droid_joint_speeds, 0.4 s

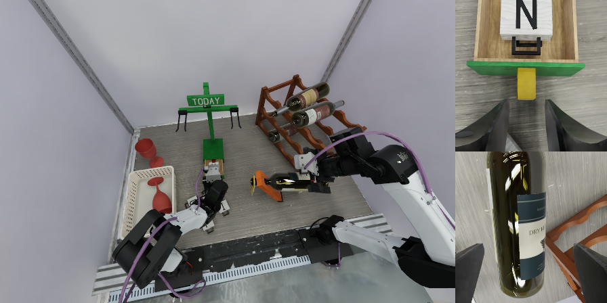R joints 20 61 80 -80 -19 -59, 186 -210 263, 32 47 -82, 95 -18 27, 87. L joints -45 88 27 24 -34 -22, 302 121 38, 86 -8 -50, -9 -100 1, 32. Camera -27 107 824, 53 -8 -84, -17 -99 -1

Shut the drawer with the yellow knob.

[0.00, 0.00, 0.00, 0.00, 0.00, 0.00, 0.00, 0.07, 0.07, 0.07, 0.03, 0.05, 0.05, 0.64]
